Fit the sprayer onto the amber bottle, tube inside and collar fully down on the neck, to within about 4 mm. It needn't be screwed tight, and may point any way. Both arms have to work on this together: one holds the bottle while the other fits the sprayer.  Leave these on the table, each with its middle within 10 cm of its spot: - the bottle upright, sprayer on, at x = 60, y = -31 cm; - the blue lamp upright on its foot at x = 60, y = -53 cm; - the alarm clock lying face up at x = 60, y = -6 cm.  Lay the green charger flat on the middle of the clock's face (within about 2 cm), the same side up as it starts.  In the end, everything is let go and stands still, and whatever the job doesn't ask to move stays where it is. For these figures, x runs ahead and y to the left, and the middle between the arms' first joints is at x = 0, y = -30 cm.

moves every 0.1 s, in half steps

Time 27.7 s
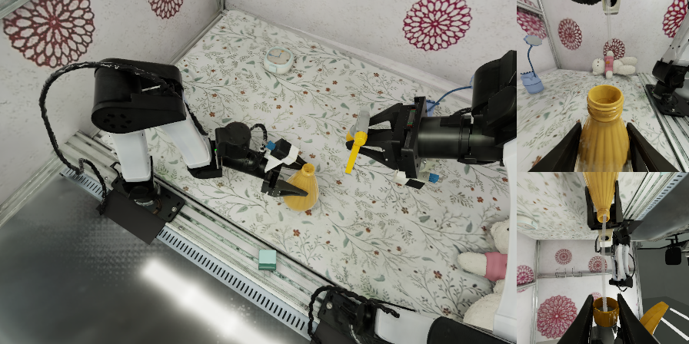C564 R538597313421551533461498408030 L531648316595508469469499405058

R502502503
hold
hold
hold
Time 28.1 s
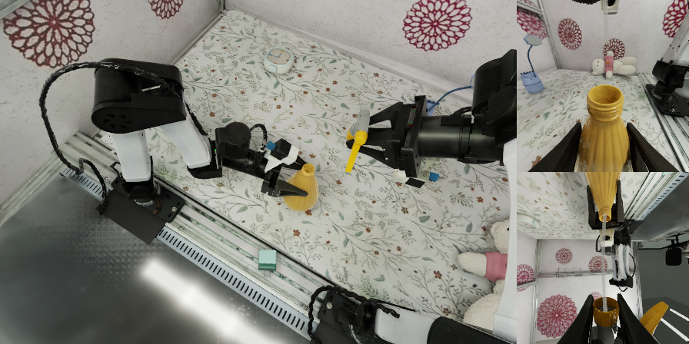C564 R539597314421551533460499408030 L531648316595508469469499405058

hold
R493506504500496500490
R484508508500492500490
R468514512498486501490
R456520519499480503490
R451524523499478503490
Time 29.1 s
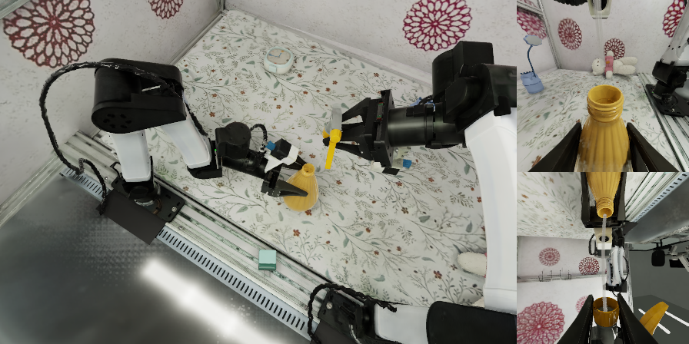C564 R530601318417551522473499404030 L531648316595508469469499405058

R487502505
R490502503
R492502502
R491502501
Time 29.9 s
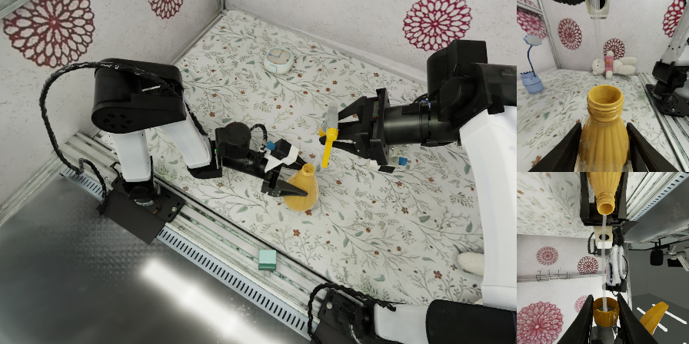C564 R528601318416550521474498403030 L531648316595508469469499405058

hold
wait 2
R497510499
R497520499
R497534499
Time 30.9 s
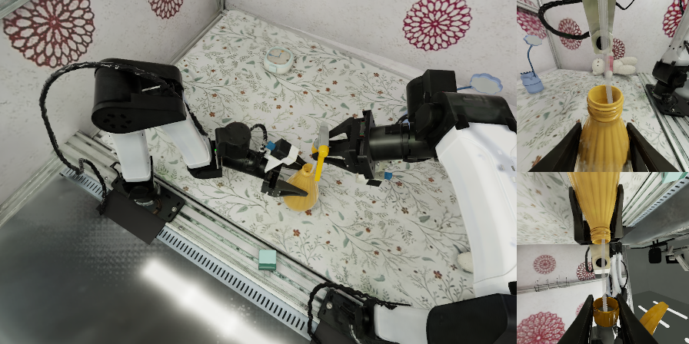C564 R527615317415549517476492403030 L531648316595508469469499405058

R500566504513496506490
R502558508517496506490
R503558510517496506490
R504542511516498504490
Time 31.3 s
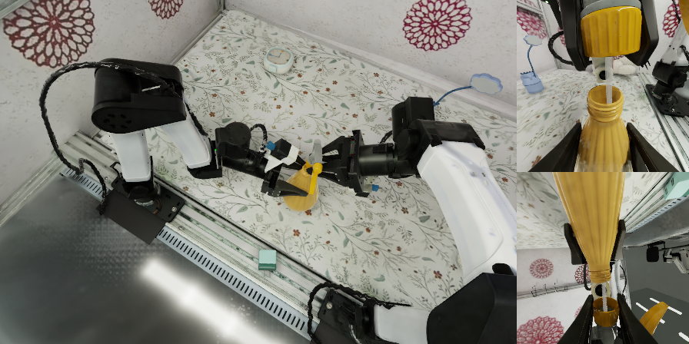C564 R527627316413546516478492403030 L531648316595508469469499405058

R503528512515498502490
R504512511513498502490
R505504509510500501490
R506502506505500501490
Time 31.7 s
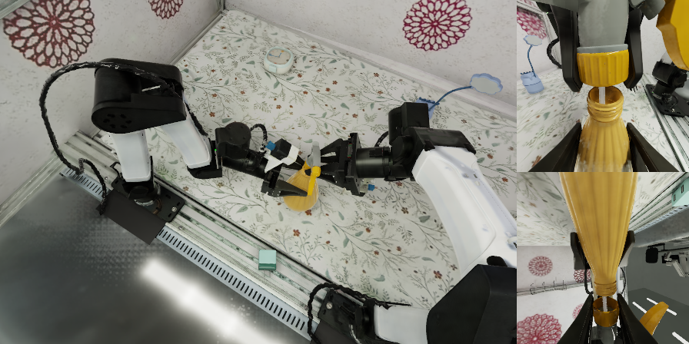C564 R526630317412544517479497402030 L531648316595508469469499405058

R507502503
R505500501
R505500501
R505500501
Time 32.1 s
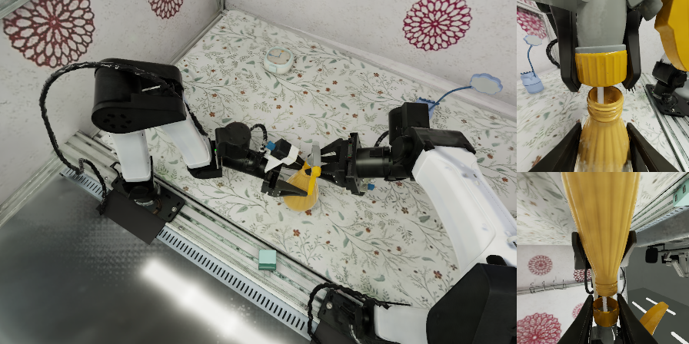C564 R527629318412544518479497402030 L531648316595508469469499405057

R505502501
hold
hold
hold
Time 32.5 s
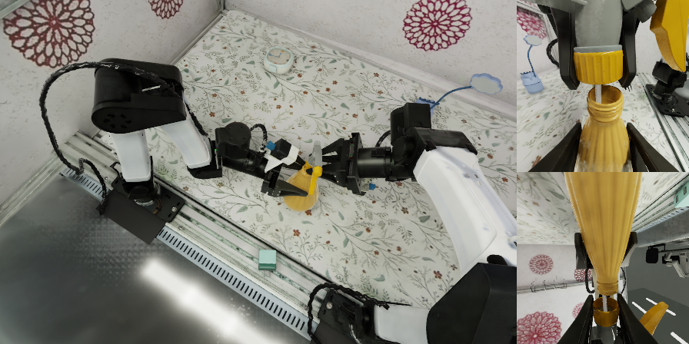C564 R527630318412544518479498402030 L531648316595508469469499405057

hold
R496504498
R492506498
R491506496
R490502499
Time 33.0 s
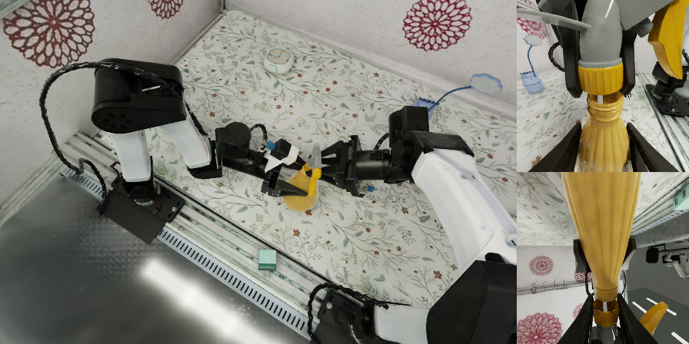C564 R527631317412544518478497402030 L531648316595508469469499405057

R493498500
R493494500
R493492500
R492492498
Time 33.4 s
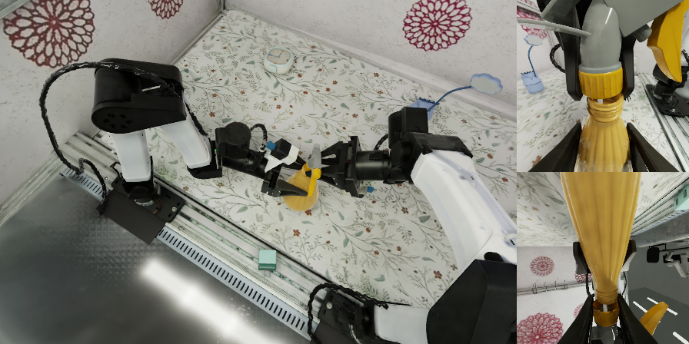C564 R527632318412543519478497403030 L531648316595508470470499405057

R492492498
R495492499
R496494498
hold
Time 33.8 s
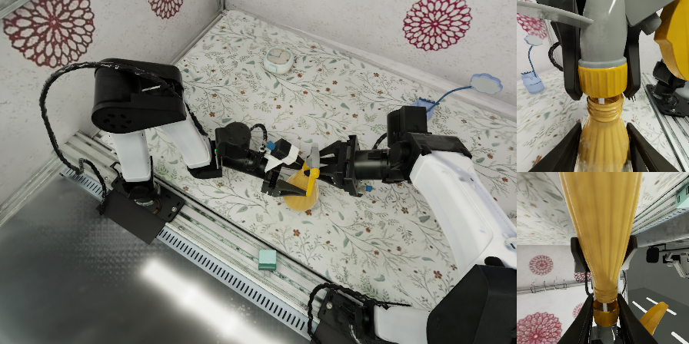C564 R526631318412543519478498402030 L531648316595508470470499405057

hold
hold
R502504499
R503504501
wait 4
R500508500
R497516499
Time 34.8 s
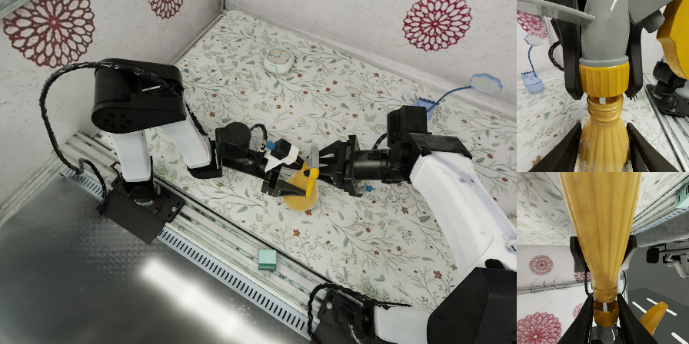C564 R526631317412543519478498402030 L531648316595508470470499405057

R497522499
R498526501
R499526503
R499526503
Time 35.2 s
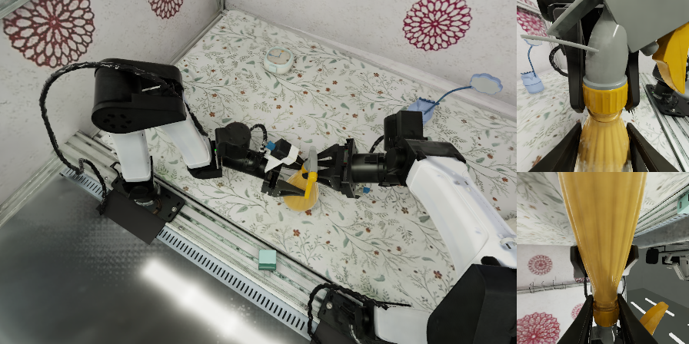C564 R526634317412543519479500402030 L531648316595508469469499405057

R501520502
R501516502
R501512502
R501512502
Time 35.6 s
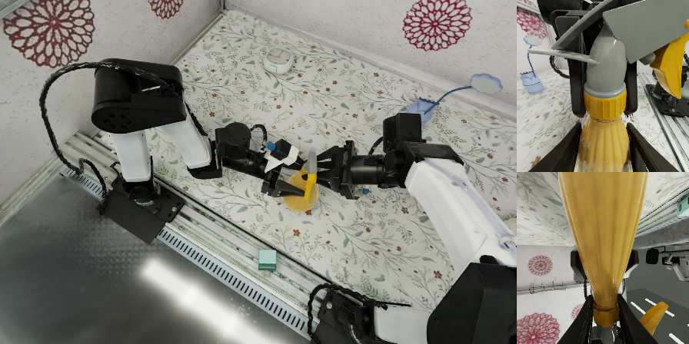C564 R526635317412543519479500402030 L531648316595508469469499405057

R501512502
R501510502
R501510502
R501506502
R501506502
R501506502
R501506502
R501506502
R501506502
R500506500
R500504500
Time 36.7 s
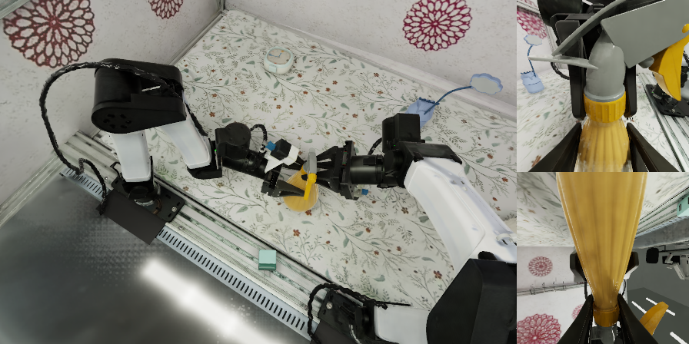C564 R525635317412543519479498402030 L531648316595508470470499405057

R500504500
R500504500
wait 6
R500502500499500498519
R500502500499500498519
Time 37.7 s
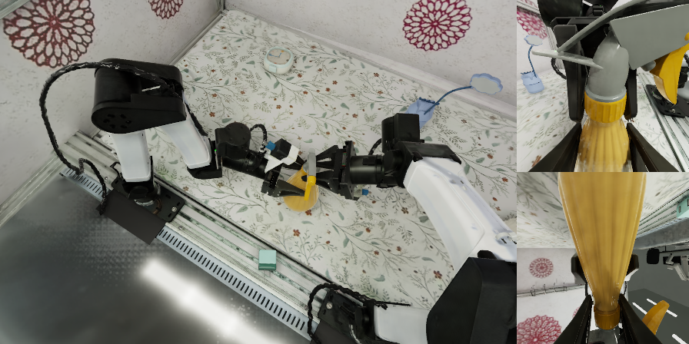C564 R526637318413545519478497403040 L531648316595508470470499405057

R499498498500500500514
R497480499507498503500
R511474496508498505500
R525474492508498505500
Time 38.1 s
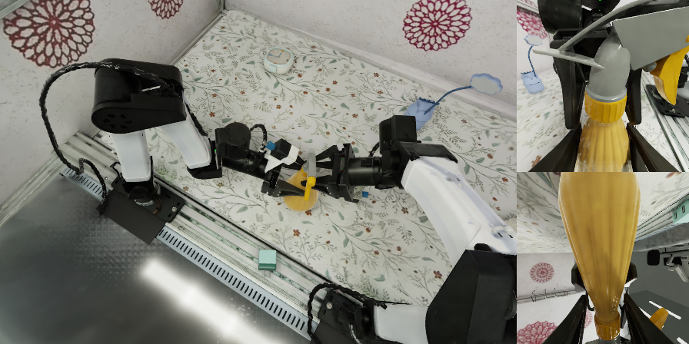C564 R526639317413547518478495403047 L531648316595508470470499405057

R550472486508498505500
R571470486509498507500
R577470480518494494500
R574472472528490481500
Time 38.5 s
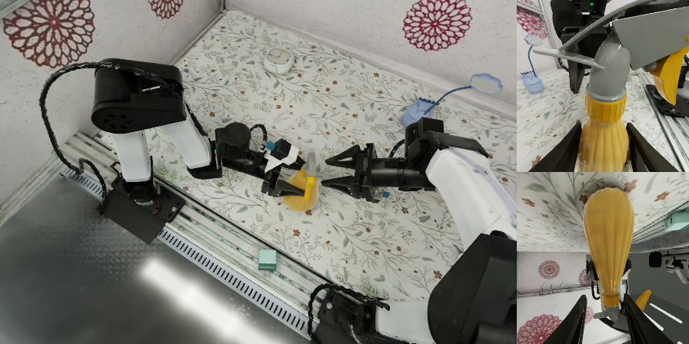C564 R538637317415548521476500403047 L531648316595508470470499405057

R565468468544486460500
R561466470554484442500
R560460476561484431500 L501486502
R564462483563484425500 L501472502
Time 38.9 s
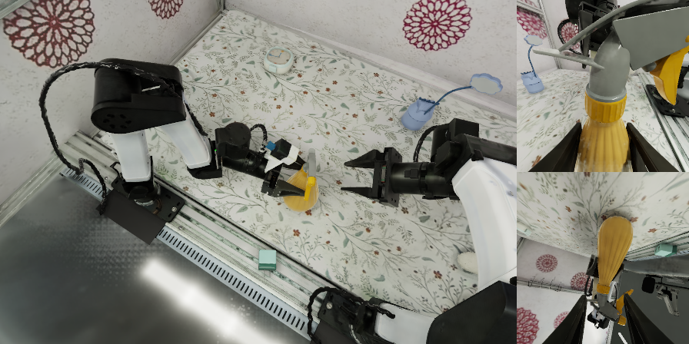C564 R547633312428562530486530406047 L531648316595509470470499405057

R572470488559486423500 L517458532500494500490
R577474492558488421500 L535442563499488498490
R578476493558488417500 L558446605501480497490
R578476493556488415500 L565458629500476500490
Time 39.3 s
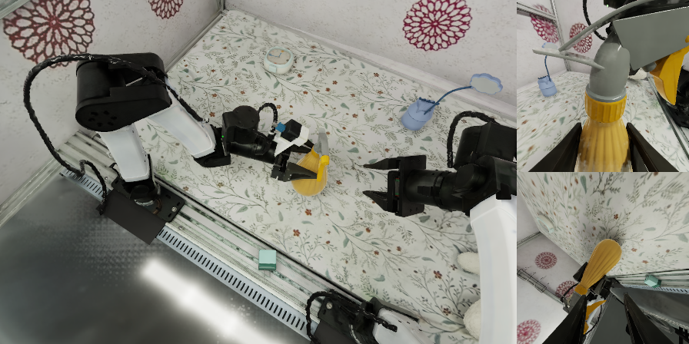C564 R556629309452574546507556417047 L537640328597508478478500403057

R580472497554488412500 L567474635498476501490
R583466499553488410500 L568490634496476505490
R587462502552490408500 L567498635497478507490
R587458502551490407500 L568494637496478505490
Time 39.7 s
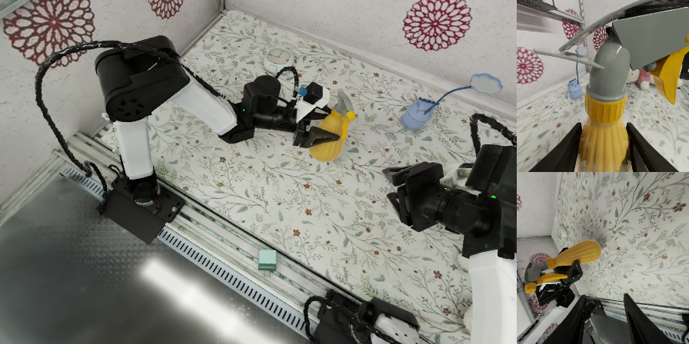C564 R565626306479575563536565433047 L549637350599508492492500400057

R588454503548492404500 L566494642497478502490
R586446504546494401500 L566500642497478502490
R589440505543498397500 L564508643497478502490
R590434502542500396500 L563512644497476502490
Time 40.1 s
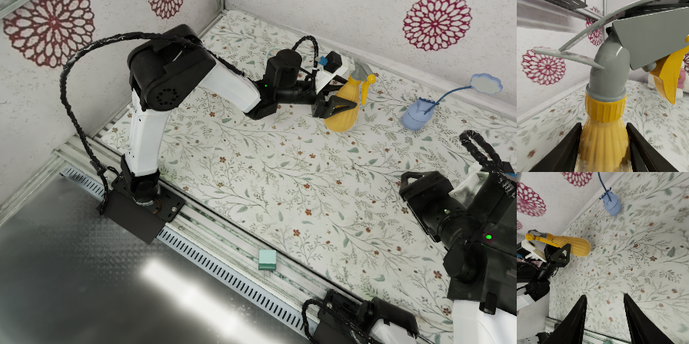C564 R575623304507564576565555448047 L561637373600508503503500400057

R590428502540504395500 L561514645497476502490
R589420501539506393500 L559518649497474502490
R582420500534508401500 L552520639497474502490
R575416497531512404500 L546522628497476499490
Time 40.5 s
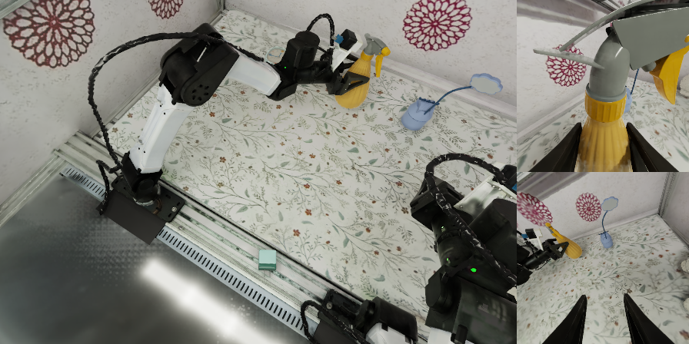C564 R586619303533544583583528453047 L572640395599508515515500401057

R562416498528510418500 L530536594496480500490
R552418497524510427500 L519548568497486499490
R542424496522510443500 L506546538496490500490
R530432496520508455500 L503532524497494499490
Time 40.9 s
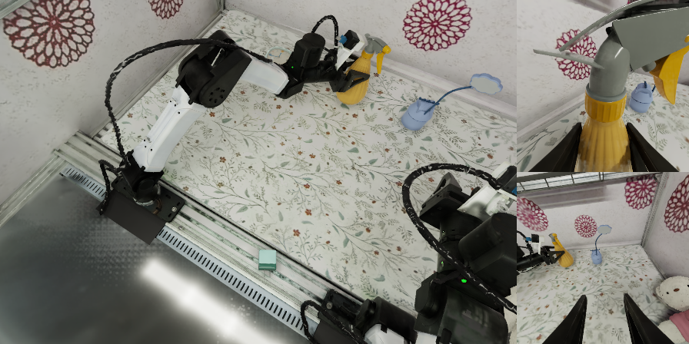C564 R592615302545528585587507451047 L575648404597511520520500402057

R520440498517506469500 L499506517500494496490
R515448498514504477500 L499500517500496496490
R511454498513504483500 L499500517500496496490
R510460497512502486500 L498500515500496496490
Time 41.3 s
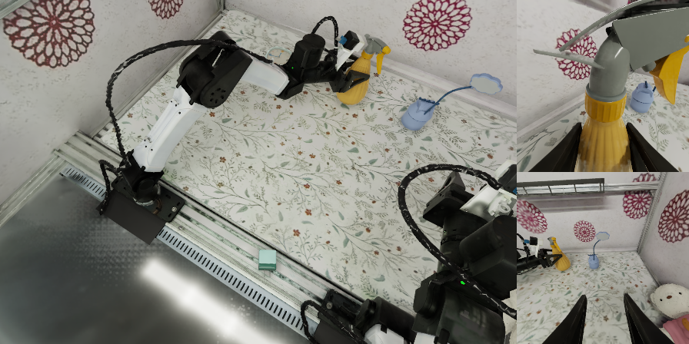C564 R593613302548524585587502451047 L576648404597510520520500402057

R508462498513502487500 L498500515500496496490
R508464498512502488500 L498500515500496496490
R503468501511500491500 L498500515
R502478499508500493500 L496500512
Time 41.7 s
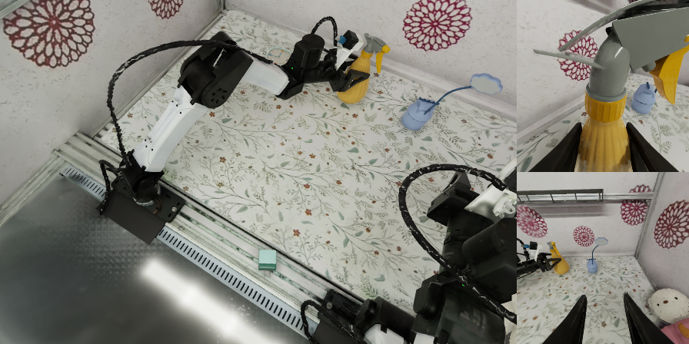C564 R594609302549518585586500450047 L576648405597509521521500402057

R500486500505500497500 L497500507
R500492500 L498500504
hold
hold
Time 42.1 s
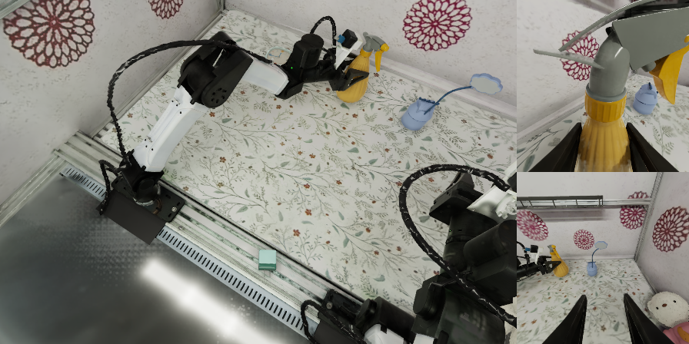C564 R594608302550516585586500449047 L575648406597508522522499402057

hold
L500500500500500500538
L500500500500500500538
L501500497498500501524
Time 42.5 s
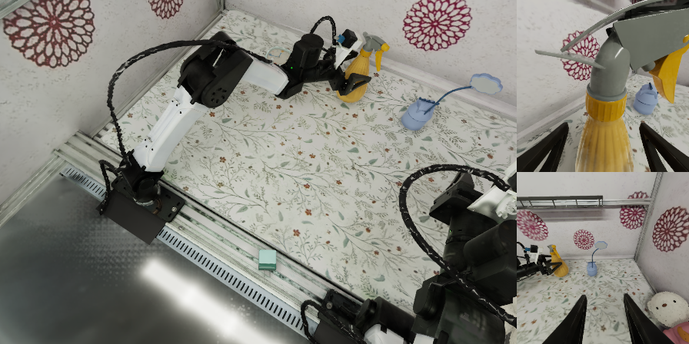C564 R594608302550516585586500449047 L575648406597508522522499403093

L501500497
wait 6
L490494494
L479486492
L446476483
L416452480
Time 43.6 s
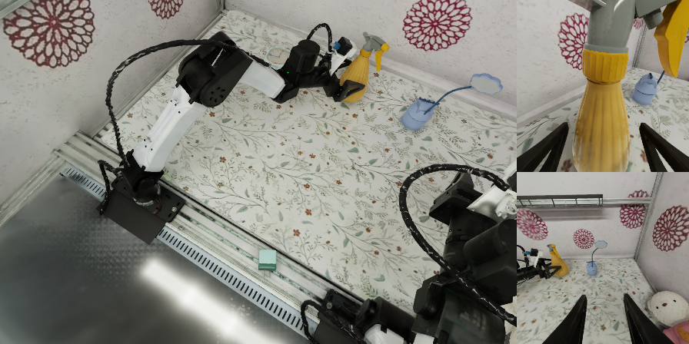C564 R595608302550517585586500449047 L570655404596516522523496403093

L397420468510504494493
L397402457515512491493
L416420410522532501477
L437448370525550515480
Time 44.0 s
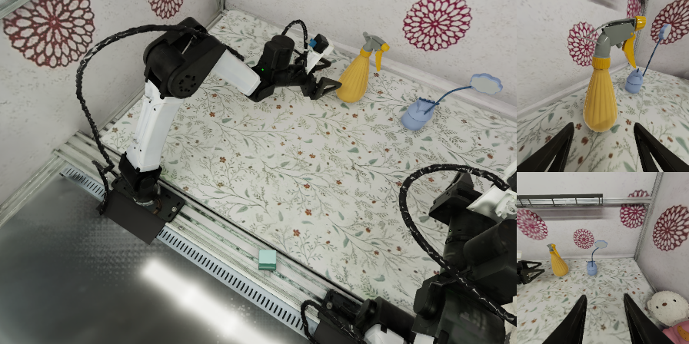C564 R595608302550517585586500449047 L553648397596518519519498402073

L449476340526564524489
L448498326524570532500
L446512316521574532500
L444522308519576533500
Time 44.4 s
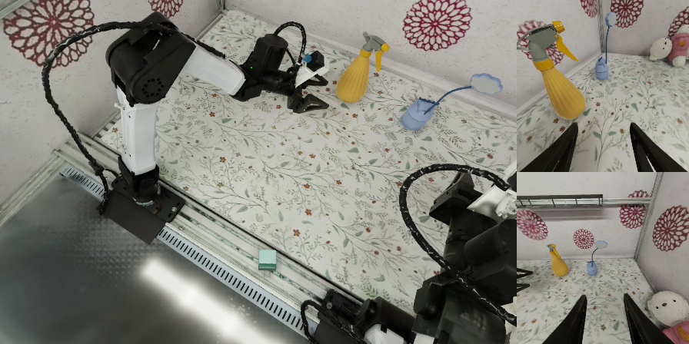C564 R595608302550517585586500449047 L545646375595532493490509401067

L436528307516576530500
L431528310515576529500
L425528312513576525500
L422526314511576522500
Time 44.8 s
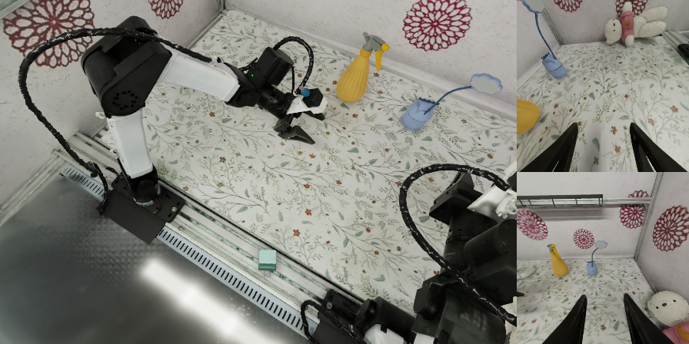C564 R595608302550517585586500449047 L538650349582546465455512411067

L414526314508578521500
L411524316505578520500
L406522319504580519500
L402518323504580519500
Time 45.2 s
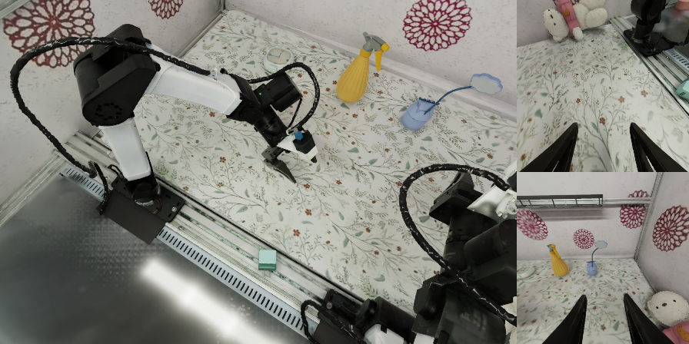C564 R595608302550517585586500449047 L528656323558557442425509435067

L400512329503582517500
L401504333502582515500
L408496350500578512500
L415498365498572513500
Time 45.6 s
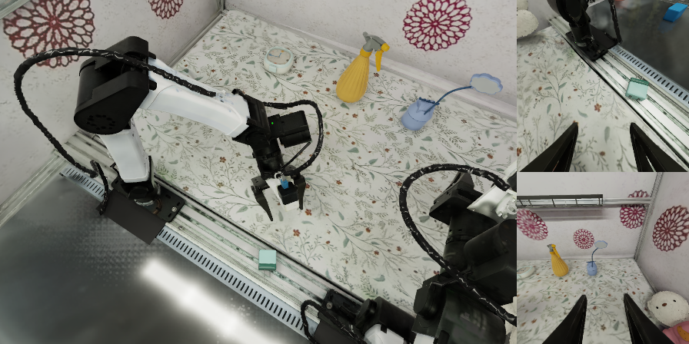C564 R595608302550517585586500449047 L517658298527564428405506470067

L423502390498560513500
L430506409498550515500
L444502438497536514500
L458498457497526511500
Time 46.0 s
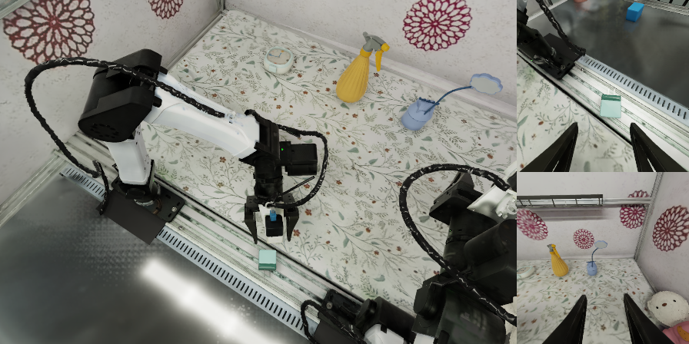C564 R595608302550517585586500449047 L509659285506566425400502494067

L470494476495516508500
L475494485495510508500
L478494487495508508500
L481494488495506508500
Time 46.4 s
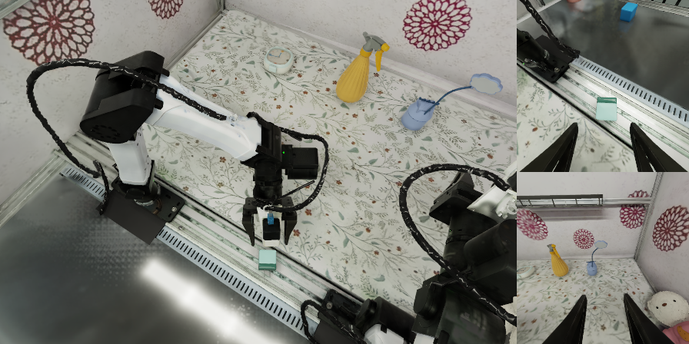C564 R595608302550517585586500449047 L508659284503566425400502497067

L482494490494506506500
L482494490496506505500
L485494490496504505500
L489494490496502505500
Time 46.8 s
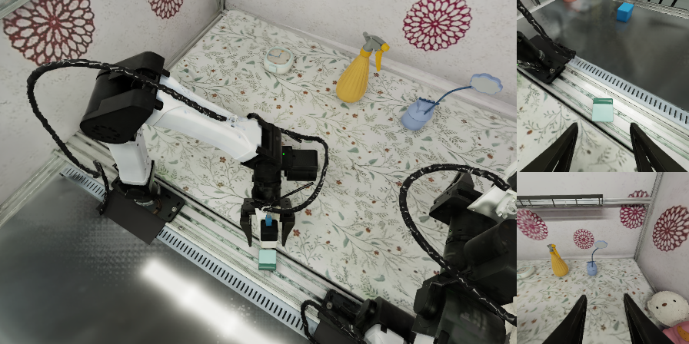C564 R595608302550517585586500449047 L506659283500566425400500499067

L496494493
L500494496
L501496497
hold
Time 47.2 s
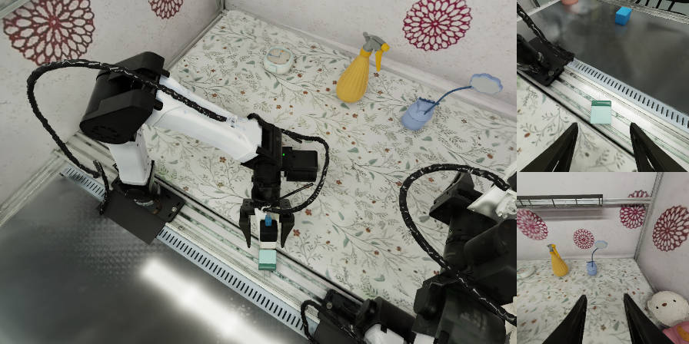C564 R595608302550517585586500449047 L506659282500565424400499500067

hold
hold
L503512493500502500500
L504524488
L507546477500504500500
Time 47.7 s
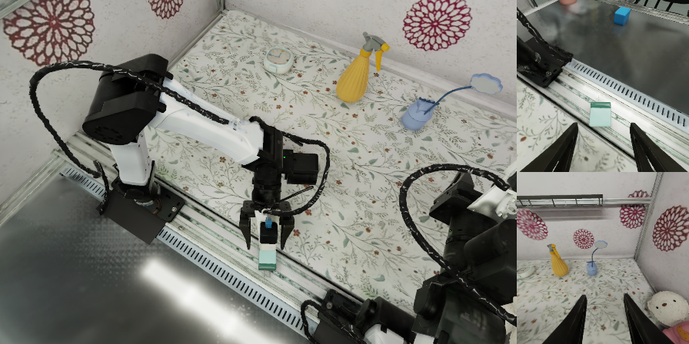C564 R595608302550517585586500449047 L506660281498564424400498501067

L510562471501504497500
L508568470
L504566472
L509550480
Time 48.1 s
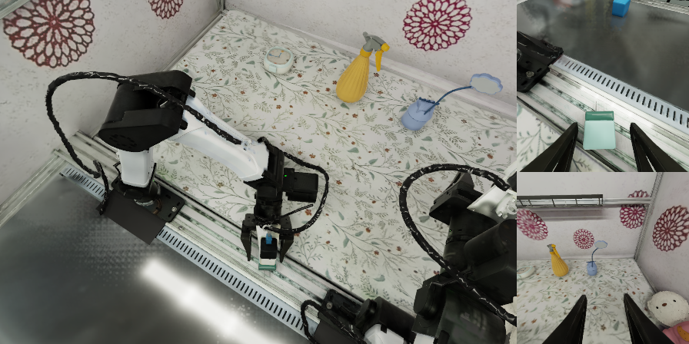C564 R595608302550517585586500449047 L506669276495564423400498504067

L511538487
L510524494
L504516500
L501514502
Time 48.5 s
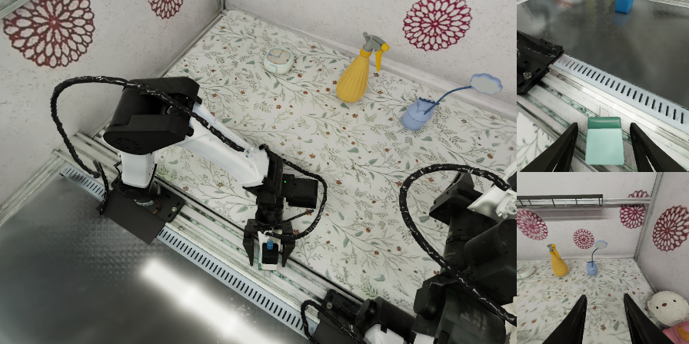C564 R595608302550517585586500449047 L507672274497564423400500504067

L498512504
L496514505
L495514503
L496512505
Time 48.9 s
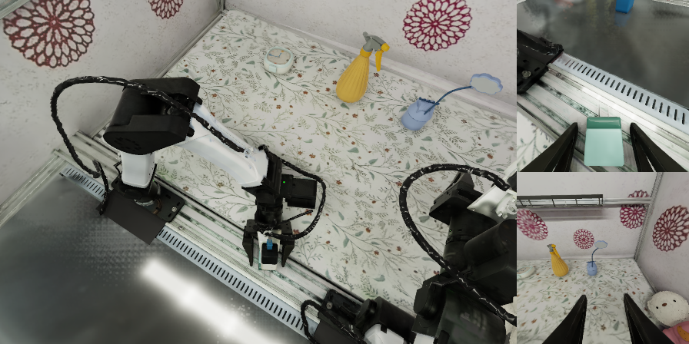C564 R595608302550517585586500449047 L507672274497564423400500503067

L499508503
L499506503
L502504503
L499504503
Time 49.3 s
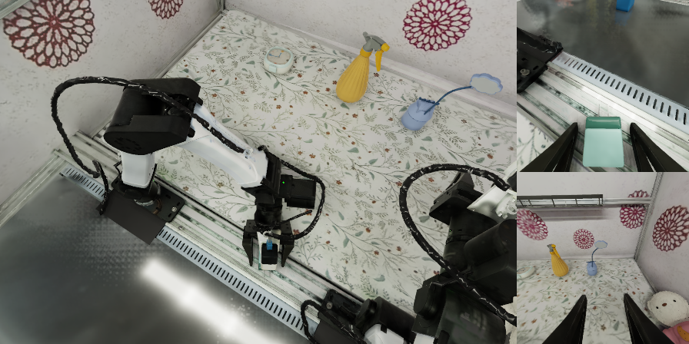C564 R595608302550517585586500449047 L507673274498564423400500502067

hold
hold
hold
L500500500500500500464
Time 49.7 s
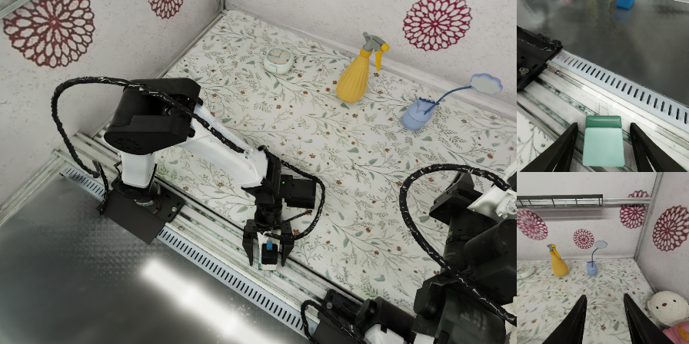C564 R595608302550517585586500449047 L507673275498565424400500502058

L500500500498500501464
L500500500498500501482
L500500500498500501492
L500500500498500501492
L500498500498500501492
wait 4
L500482500
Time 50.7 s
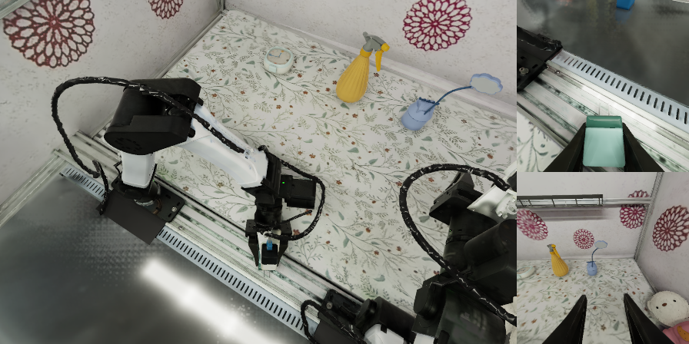C564 R595608302550517585586500449047 L507673275498565424400499502040

L500468500
L506450538502488503490
L516432574502474503490
L527432624504456502490
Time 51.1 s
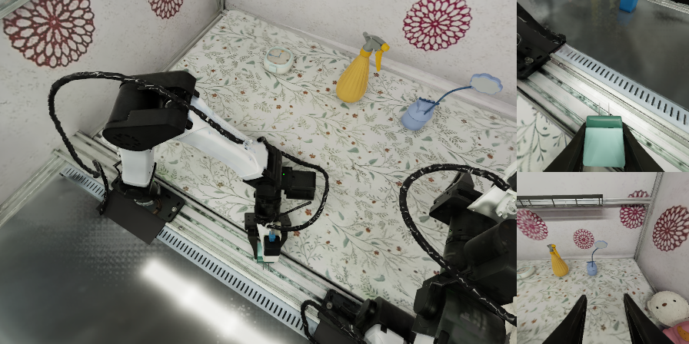C564 R595608302550517585586500449047 L507670281500565424400493494040

L534440654505444501490
L530456664507440503490
L524470665509440507490
L519472665511440507490
